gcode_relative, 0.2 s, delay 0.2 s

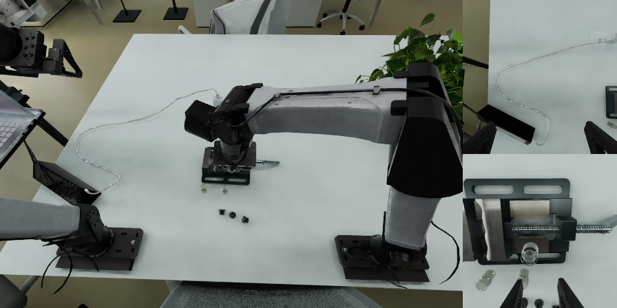R 199 10 87, 20 -1 -98, -3 -100 1, 37. L 280 395 318, 48 1 -87, 0 -100 -1, 95. Camera -83 5 563, 56 3 -83, 3 -100 -1

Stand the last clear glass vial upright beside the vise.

T1 G91 G1 X3.2 Y0.2 Z-5.1 A-1.0 B0.0 C-0.4 S37.7
